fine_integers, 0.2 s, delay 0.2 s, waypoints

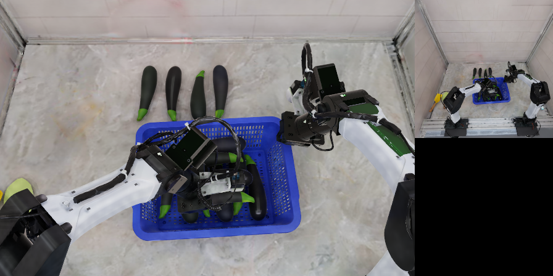R 377 -173 100, 19 37 -91, -4 93 37, 13. L 240 9 71, 2 -40 -92, 100 6 0, 46. Camera 0 7 883, 43 0 -90, -1 -100 0
37684,-17307,10016,-59,28947,5613,1303,23980,854,7086,19340,20492,-4078,4639

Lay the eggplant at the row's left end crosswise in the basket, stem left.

37717,-17277,10078,-169,28958,5617,682,23952,833,10018,19510,20226,-4021,4546
